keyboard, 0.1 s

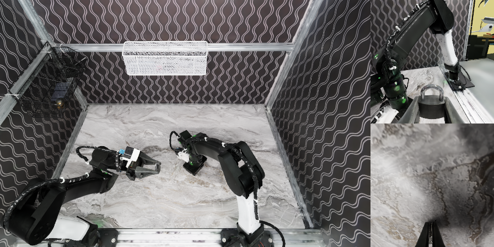R 43 879 415, 1 100 -1, 64 0 77, 5. L -109 646 317, 98 -6 -18, -17 6 -98, 32. Camera 892, 0 78 63, 100 0 0

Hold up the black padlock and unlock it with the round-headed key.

R> x5 L> x32
